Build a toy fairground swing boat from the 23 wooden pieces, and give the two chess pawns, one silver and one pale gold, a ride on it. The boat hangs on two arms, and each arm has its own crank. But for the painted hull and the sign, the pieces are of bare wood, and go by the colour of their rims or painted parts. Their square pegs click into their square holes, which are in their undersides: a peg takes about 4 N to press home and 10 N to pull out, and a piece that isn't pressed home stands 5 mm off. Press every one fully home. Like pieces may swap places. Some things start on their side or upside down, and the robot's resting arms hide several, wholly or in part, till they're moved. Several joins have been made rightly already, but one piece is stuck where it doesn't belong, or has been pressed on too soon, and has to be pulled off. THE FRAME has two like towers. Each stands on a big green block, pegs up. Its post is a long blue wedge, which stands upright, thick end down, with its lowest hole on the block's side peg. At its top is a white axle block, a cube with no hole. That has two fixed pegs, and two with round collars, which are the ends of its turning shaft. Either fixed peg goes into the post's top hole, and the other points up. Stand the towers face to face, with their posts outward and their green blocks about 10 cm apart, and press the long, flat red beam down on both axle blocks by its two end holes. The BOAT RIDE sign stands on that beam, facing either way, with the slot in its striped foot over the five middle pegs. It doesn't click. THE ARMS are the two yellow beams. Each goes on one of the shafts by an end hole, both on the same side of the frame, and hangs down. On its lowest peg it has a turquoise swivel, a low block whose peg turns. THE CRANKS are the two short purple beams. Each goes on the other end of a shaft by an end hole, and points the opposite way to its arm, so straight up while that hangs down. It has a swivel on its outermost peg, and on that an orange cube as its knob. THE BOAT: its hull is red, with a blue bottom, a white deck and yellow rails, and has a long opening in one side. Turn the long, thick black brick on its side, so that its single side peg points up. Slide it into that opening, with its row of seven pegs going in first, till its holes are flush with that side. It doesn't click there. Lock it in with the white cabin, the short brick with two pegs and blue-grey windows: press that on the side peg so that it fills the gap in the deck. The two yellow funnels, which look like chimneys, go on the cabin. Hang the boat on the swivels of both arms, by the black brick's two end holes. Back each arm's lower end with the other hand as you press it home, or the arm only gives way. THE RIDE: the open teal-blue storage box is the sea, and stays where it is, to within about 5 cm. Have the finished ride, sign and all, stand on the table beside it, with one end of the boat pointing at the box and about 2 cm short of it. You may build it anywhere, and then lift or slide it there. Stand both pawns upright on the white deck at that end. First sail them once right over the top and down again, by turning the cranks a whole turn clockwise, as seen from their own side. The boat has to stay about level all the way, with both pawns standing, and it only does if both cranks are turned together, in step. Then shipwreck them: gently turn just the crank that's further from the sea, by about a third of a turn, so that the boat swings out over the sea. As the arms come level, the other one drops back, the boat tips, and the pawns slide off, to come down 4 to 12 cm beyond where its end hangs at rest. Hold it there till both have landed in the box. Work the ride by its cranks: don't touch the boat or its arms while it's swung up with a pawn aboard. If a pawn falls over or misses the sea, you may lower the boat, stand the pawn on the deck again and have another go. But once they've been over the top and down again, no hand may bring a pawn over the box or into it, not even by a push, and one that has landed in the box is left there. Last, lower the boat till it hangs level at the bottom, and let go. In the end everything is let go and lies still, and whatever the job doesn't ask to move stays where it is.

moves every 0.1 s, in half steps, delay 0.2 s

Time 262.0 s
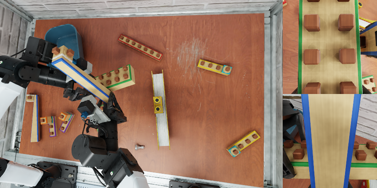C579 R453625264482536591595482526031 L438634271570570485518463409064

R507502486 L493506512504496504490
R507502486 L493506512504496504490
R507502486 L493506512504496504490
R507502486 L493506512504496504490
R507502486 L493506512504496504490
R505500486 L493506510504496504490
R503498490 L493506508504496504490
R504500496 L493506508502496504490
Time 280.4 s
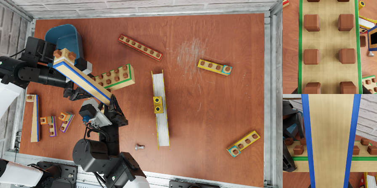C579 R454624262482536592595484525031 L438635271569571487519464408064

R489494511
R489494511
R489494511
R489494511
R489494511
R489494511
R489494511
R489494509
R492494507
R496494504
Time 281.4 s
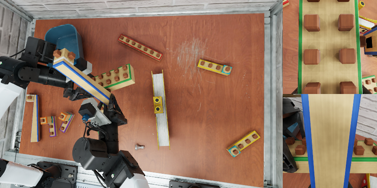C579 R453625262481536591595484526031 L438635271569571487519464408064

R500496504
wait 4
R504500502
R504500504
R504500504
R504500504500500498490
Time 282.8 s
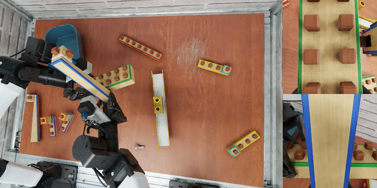C579 R453624264481535592595483527031 L438635271569571487519464408064

hold
R500502500
R500502502
hold
R500502504
R500504504
R500504504
R498504504
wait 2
R498500502
R498500506 L500498498
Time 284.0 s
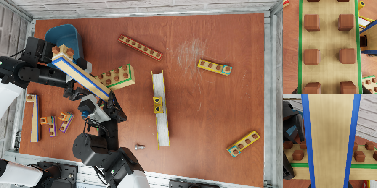C579 R453625265481536591595483527031 L438635271569571487519464408064

R499502508500502500490 L502498496
R499504508 L502498496
R501502508 L502498496
R500498504 L500496500
R500494500 L498498504
R500494500 L498498502
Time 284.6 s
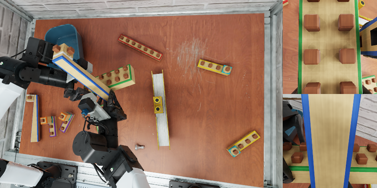C579 R453626266481536591595483527031 L438635271569571486519464409064

R500494500 L498496502
R500494500 L498496502
R500494500 L498496502
R500494500 L498496502
R500496500 L498498502
R500496500 L498496504
R502496502 L498496504
R502494502 L498496504
R502496502 L498496504
R500494500 L498496504
R500496500 L498496504
R500496500 L498496504
R502496502 L498496504
R502494502 L498496504
R502496502 L498496504
R500496500 L498496504
R500494500 L500496504
R500496500 L500496504
R502496502
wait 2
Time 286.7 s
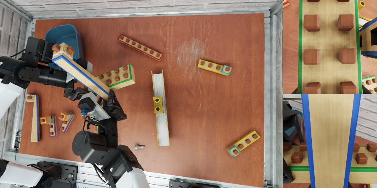C579 R453626266482536591595483526032 L438635272569571487518465408064

R504504504 L509492485496504496490
R509512509500502500490 L520482467491508491490
R511516515500504498490 L527474454489512487490
R513522521 L534464438485516481490
R516524525498506498490 L538460431483518479490
R518526525498506498490 L541456425480520477490
R515526521498506496490 L539456427480518477490
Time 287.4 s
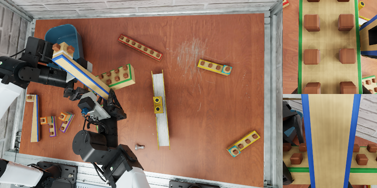C579 R453626267482536592595483526031 L438635271569571486518464408064

R513526521500508496490 L539456427480518477490
R515524521496508496490 L539456427480518477490
R515524521494508496490 L539456425481518479490
R517524519492506497490 L541456423481520479490
R519524519492502499490 L541456423481520479490
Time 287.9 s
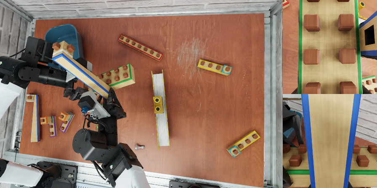C579 R452626268482535592595483525031 L438635272570571487518465408064

R517520515496502498490 L534464434483516481490
R513518509498502498490 L528472444485514485490
R510514505500502500490 L521478457489510489490
R508510501 L516484467492508493490
R506508500 L512488475494506494490
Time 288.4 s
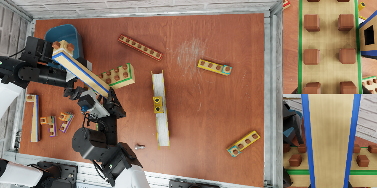C579 R452626268482536591595483526031 L438635272570571487518465408064

R506508498500500500490 L509492481494504496490
R504506498 L505496486496502498490
R504504496 L501498490
R502502494500500502490 L500500494498500500490
R502502494 L496502500500498502490
R502500494 L494504504
R502500494502500502490 L492506507502498504490
R504500494 L494506506
R504500496 L496506504
R504500496 L496506504
R504500496 L496506504
R504500496 L496506504
R506500496 L494506502
R504500496 L494506502
R504500496 L496506502
R506500496 L496506502
R504500496 L496506502
R504500496 L494506502
R504500496 L494506502
R504500496 L496506502
R504500496 L496506502
R504500496 L496506502
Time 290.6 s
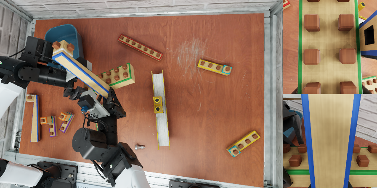C579 R452626268482536592595483526032 L438635272570571487519465408064

R506500496 L496506502
R506500496 L496506502
R504500496 L496506502
R504498498 L496506502
R504498498 L496506502
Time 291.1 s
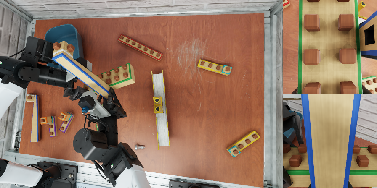C579 R452626268481535592595483526031 L438635272569571487519465408064

R504498498 L496506502
R504498498 L496506502
R504498498 L496506502
R504498498 L496506502
R504498498 L496506502
R504498498 L498502502500500502531
R504498498 L500500500500500500531
R504498498 L500500500500500500528
R500492500 L502498496
R498486502 L502498494
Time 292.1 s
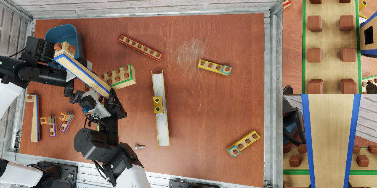C579 R453627267482537591595482526031 L438635273569571488519466408092

R498486502 L502498494
R496488502 L501498492
R496488502 L501498492
R496490502 L501498492
R496490502 L501498492
R496488502 L501498492
R496490502 L499498492
R496490502 L499498492
R496490502 L501498492
R496490502 L501498492
R496490502 L501498492
R496490502 L501498492
R496490502 L499498492
R496490502 L499498492
R496490502 L502498494
R496490502 L502498494
R498492502 L502498494
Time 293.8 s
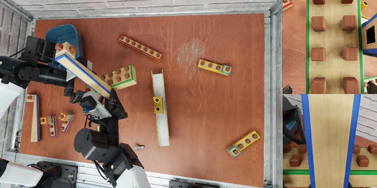C579 R453627267482537591595482526031 L438635273569571489519467408093

R498494500 L502498496
R498496500 L502498494
L502498494
L502498494
L502498494
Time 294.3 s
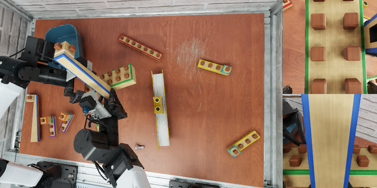C579 R453626267482535592595483525032 L438635273569571489519467408093

L494490496
L486482497
L472470502
L460456507
L451458513498498498500
L447468513494496498500
R498490500 L447486511486492497500
R500480500 L449498511482486497500
